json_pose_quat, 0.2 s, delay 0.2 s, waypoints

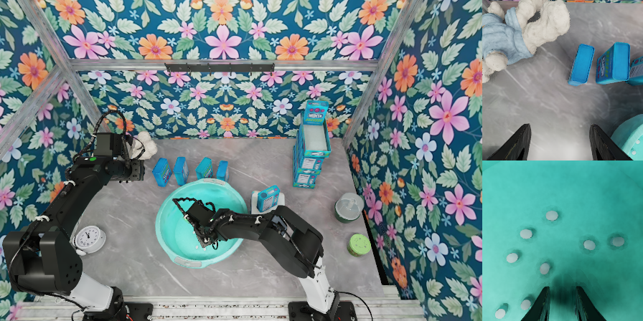R 261 48 18, 33 19 -93, 50 -87 0, 27. L 415 306 196, 57 1 -82, 1 -100 -1, 59. Camera -112 -61 905, 63 -1 -78, -1 -100 0
{"right": {"position": [0.261, 0.048, 0.018], "rotation": [0.051, -0.948, -0.254, -0.186], "gripper": 0.027}, "left": {"position": [0.415, 0.306, 0.196], "rotation": [0.005, -0.955, -0.002, -0.298], "gripper": 0.059}}

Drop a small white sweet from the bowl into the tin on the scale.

{"right": {"position": [0.262, 0.056, 0.031], "rotation": [0.049, -0.948, -0.254, -0.187], "gripper": 0.026}, "left": {"position": [0.414, 0.305, 0.196], "rotation": [0.004, -0.954, 0.000, -0.299], "gripper": 0.060}}
